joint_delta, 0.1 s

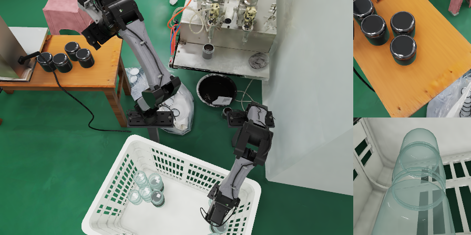R joints 155 139 81 -41 -1 10, -325 -89 189, 15 -10 -98, 57 82 0, 60. L joints 38 61 104 -89 -9 -10, 139 376 705, 42 55 -72, 79 -61 0, 92. Camera -492 109 1302, 46 0 -89, 0 -100 0

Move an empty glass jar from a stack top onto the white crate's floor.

R456509602400480557495
